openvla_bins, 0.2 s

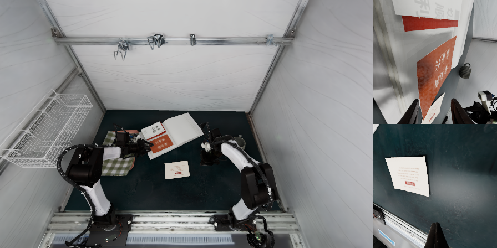R 86 223 866, -46 59 66, 88 25 40, 0. L -228 148 987, 76 2 65, 44 -75 -49, 42. Camera 915, 0 -63 -78

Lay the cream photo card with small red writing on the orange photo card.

128 128 128 128 128 128 0 118 131 118 116 118 134 119
